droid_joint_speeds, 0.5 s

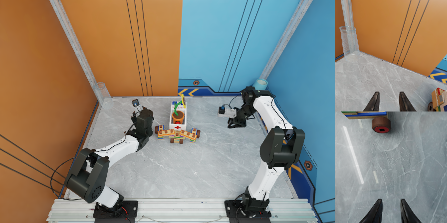R joints -4 109 101 -78 -19 -79, 375 -278 158, 9 31 -95, 97 -25 1, 27. L joints -28 87 50 22 -43 -21, 432 210 229, 94 28 -19, 32 -93 18, 29. Camera -135 58 871, 65 1 -76, 0 -100 -1

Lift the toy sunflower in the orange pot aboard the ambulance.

[0.00, 0.00, 0.00, 0.00, 0.00, 0.00, 0.71, 0.09, 0.02, 0.03, -0.01, 0.00, 0.00, 0.70]
